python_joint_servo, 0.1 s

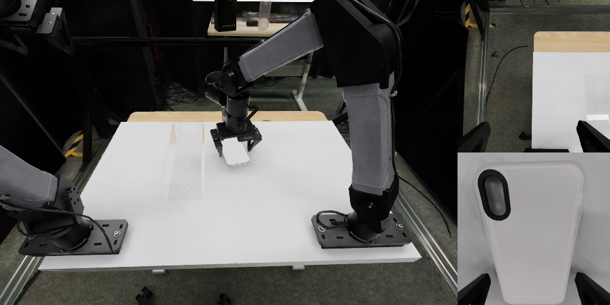R joints 45 117 80 -51 1 31, 266 -44 21, 1 2 -100, 24 -97 -1, 92. L joints 13 76 98 -84 6 12, 271 360 318, 46 1 -89, 0 -100 -1, 92. Camera -204 -3 473, 71 -3 -70, -3 -100 1
right.servo_j([0.779, 2.040, 1.393, -0.890, 0.012, 0.534])
right.gripper.move(0.092)
left.servo_j([0.234, 1.327, 1.710, -1.472, 0.107, 0.208])
left.gripper.move(0.092)

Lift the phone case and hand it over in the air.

right.servo_j([0.780, 2.071, 1.396, -0.901, 0.012, 0.526])
